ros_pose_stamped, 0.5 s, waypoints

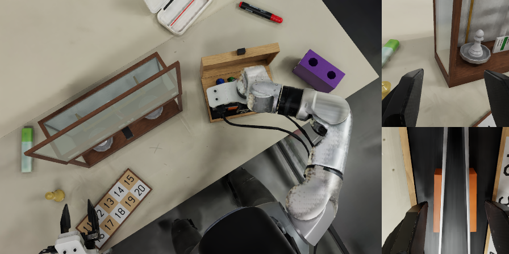R 280 -205 31, 2 6 -100, 92 -38 -1, 42. L 260 250 131, 91 -34 -21, -35 -94 1, 46. Camera 151 26 952, 15 -10 -98, -54 -84 0
right_pose: {position: {x: 0.2800, y: -0.2054, z: 0.0315}, orientation: {x: -0.831, y: -0.555, z: -0.025, w: 0.022}}
right_gripper: {position: 0.0421}
left_pose: {position: {x: 0.2595, y: 0.2501, z: 0.1311}, orientation: {x: 0.767, y: -0.136, z: 0.616, w: 0.115}}
left_gripper: {position: 0.0455}

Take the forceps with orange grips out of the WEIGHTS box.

right_pose: {position: {x: 0.2791, y: -0.2059, z: 0.0292}, orientation: {x: -0.831, y: -0.555, z: -0.026, w: 0.022}}
right_gripper: {position: 0.0232}
left_pose: {position: {x: 0.2595, y: 0.2500, z: 0.1312}, orientation: {x: 0.767, y: -0.136, z: 0.616, w: 0.115}}
left_gripper: {position: 0.0459}
